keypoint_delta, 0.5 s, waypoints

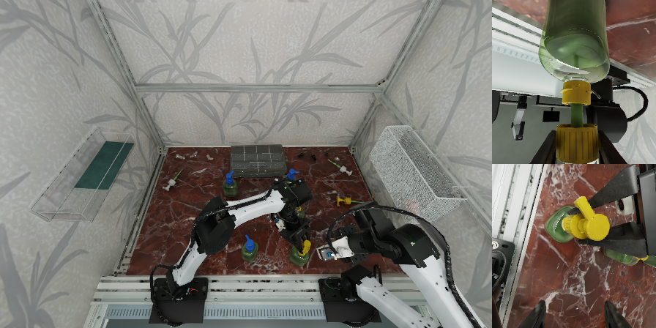R 276 679 215, -35 90 25, -27 -35 90, 47. L 200 744 227, 45 66 -60, 78 5 63, 32. Camera 886, -1 77 64, 100 1 0

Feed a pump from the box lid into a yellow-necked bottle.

R499499500499499505502502497 L497505497477497483527501523
